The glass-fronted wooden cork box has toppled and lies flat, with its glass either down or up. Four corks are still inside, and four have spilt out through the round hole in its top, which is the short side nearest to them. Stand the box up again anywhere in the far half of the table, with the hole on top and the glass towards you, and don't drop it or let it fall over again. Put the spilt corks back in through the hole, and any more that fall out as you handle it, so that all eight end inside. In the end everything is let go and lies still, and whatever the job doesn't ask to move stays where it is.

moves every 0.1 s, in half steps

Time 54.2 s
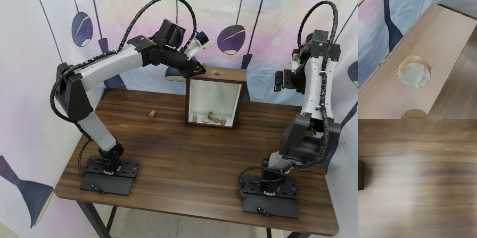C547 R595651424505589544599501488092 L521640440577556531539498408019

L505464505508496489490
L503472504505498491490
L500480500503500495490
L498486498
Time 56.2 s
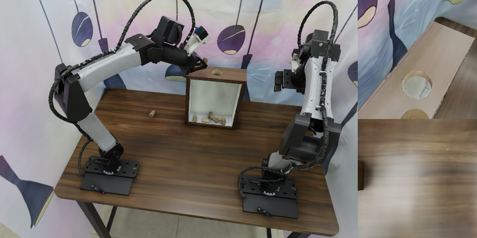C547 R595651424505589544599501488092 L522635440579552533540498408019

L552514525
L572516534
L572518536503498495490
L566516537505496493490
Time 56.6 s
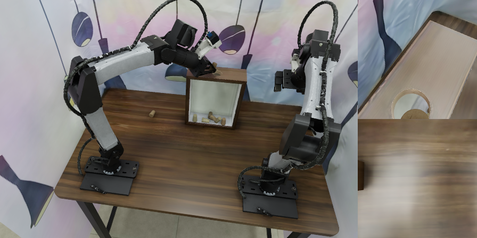C547 R595651424505589544599501488092 L531642443577556529537497407019

L543512528507494491490
L525508520507494491490
L512506514507494491490
L508514511503494493490
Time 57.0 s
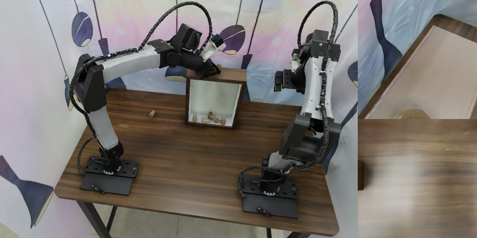C547 R595651424505589544599501488092 L535645445578554531538498407019

L505508509503494495490
L505498509503494493490
L503498508501494496490
L503498506501496496490
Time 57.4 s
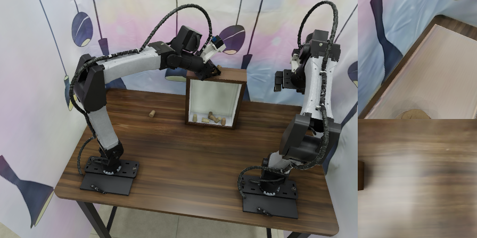C547 R595651424505589544599501488092 L535646446579553531538498408019

L503498506
L503498506
L501498506
L501498504
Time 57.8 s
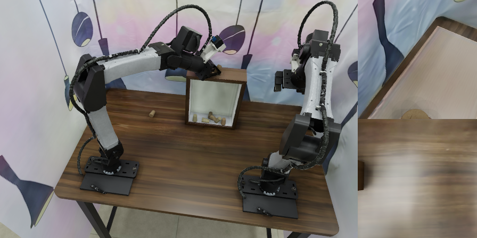C547 R595651424505589544599501488092 L536646446579552532539498408019

hold
hold
hold
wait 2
L500500498500500500517
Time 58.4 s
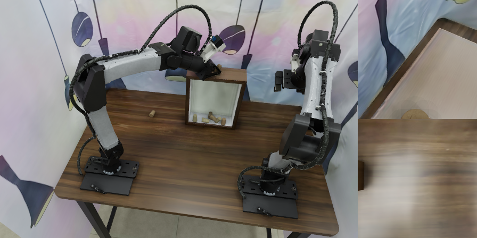C547 R595651424505589544599501488092 L536646447579552533540498408019

L500500498500500500517
L500498498500500500515
hold
hold
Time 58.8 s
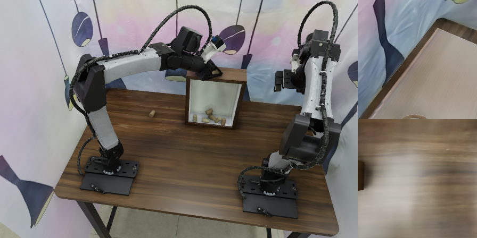C547 R595651424505589544599501488092 L536646446579552533539498408035

hold
L488478498
L479458495
L443440494492492501500
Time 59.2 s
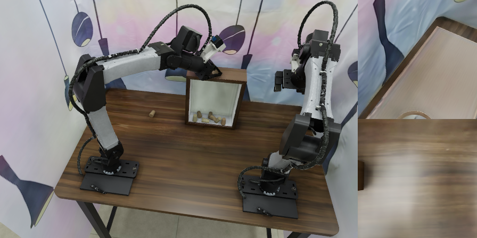C547 R595651424505589544599501488092 L535645446578553533540498408035

L410424495488486498500
L367434506476472502500
L345456507466466505500
L339500506458464514506
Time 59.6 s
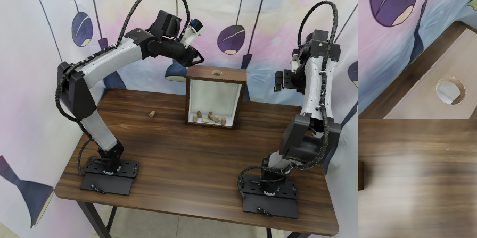C547 R595651424505589544599501488092 L515633450573554542555491417036

L339540504451464523506
L350582500446466532507
L360602499444468535500
L378624494443470539500
